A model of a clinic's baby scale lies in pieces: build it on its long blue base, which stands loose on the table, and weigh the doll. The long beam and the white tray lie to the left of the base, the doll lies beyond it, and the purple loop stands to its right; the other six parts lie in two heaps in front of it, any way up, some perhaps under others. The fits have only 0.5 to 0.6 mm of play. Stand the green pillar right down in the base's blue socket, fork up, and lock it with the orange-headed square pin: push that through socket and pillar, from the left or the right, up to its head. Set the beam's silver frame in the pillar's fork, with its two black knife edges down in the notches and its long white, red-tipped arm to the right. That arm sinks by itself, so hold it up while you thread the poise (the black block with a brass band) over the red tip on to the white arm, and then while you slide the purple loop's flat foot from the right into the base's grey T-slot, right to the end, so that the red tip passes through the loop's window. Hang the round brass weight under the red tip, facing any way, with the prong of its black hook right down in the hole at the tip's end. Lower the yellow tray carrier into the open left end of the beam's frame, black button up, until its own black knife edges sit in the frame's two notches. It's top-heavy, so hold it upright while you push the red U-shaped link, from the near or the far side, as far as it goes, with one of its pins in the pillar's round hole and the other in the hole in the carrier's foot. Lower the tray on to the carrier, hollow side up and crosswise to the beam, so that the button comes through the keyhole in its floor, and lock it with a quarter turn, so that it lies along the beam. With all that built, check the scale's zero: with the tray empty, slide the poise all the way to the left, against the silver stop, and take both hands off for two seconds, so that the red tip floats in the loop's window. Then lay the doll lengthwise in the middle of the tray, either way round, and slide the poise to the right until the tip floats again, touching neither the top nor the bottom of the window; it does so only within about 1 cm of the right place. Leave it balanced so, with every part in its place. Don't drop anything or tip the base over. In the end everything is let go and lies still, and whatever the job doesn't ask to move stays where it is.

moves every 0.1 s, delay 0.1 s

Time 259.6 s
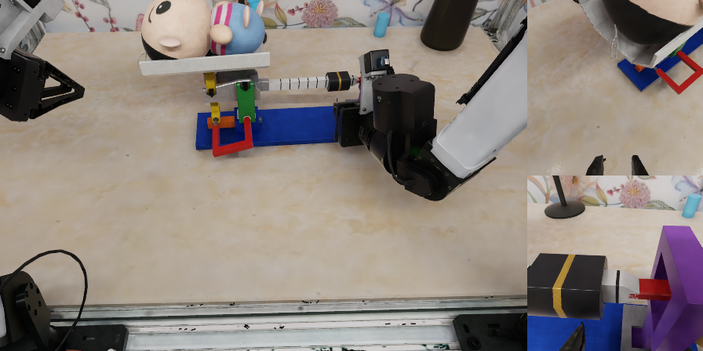C551 R536606380483530594598500518056 L437571348542565563584498446021

R498500500
hold
R502499500
R506499501
R506498498
R505497494
R505494482
R508491473
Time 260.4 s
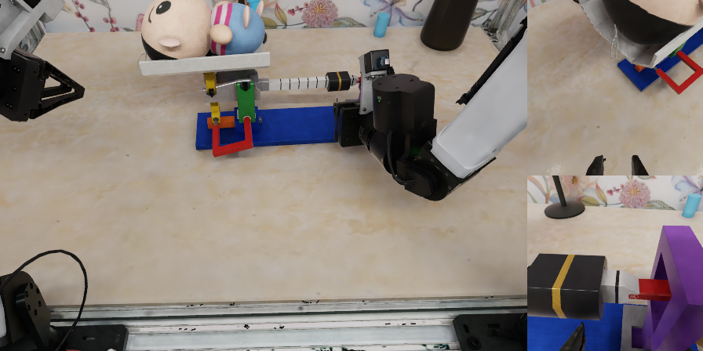C551 R537606378482531593598500519056 L437571348542565563584498446021

R508489476
R509488479
R511493481
R513496479499502498500
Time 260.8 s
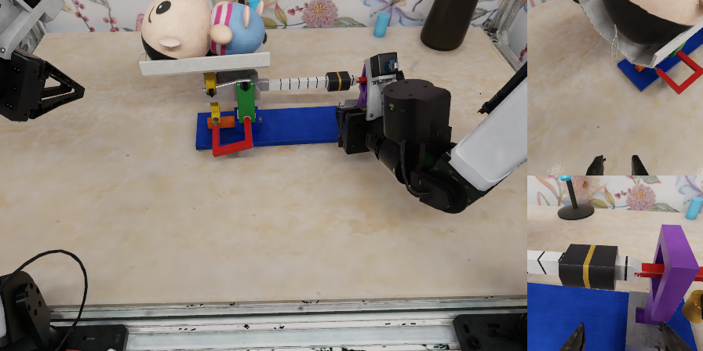C551 R536603372478529593597501522056 L437571348542565563584498446021

R513496482499503498500
R514498485499504498500
R514499487499504498500
R515501487499505497500
